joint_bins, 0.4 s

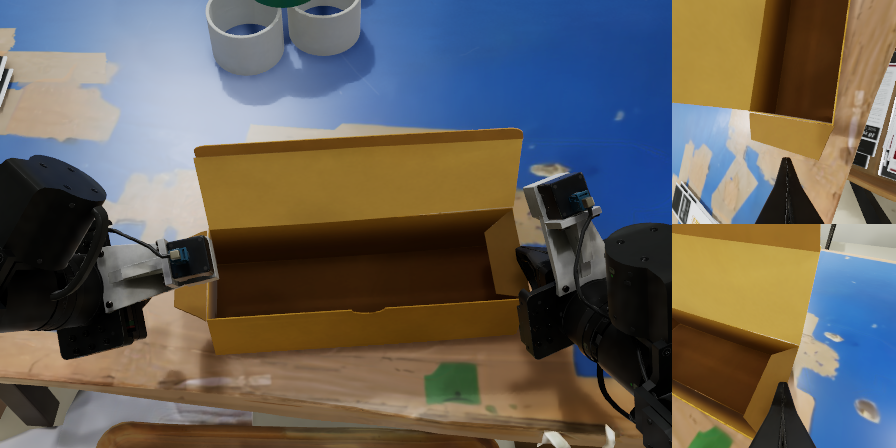R joints 42 119 68 20 -2 -2, 414 -25 79, 62 60 -51, 69 -72 0, 0. L joints -23 68 31 -16 0 40, 277 283 75, 56 -23 -80, -77 -50 -39, 0. Camera 8 3 742, 49 19 -85, 34 -94 -1

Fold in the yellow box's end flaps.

128 128 128 128 128 128 0 116 141 140 127 121 119 2
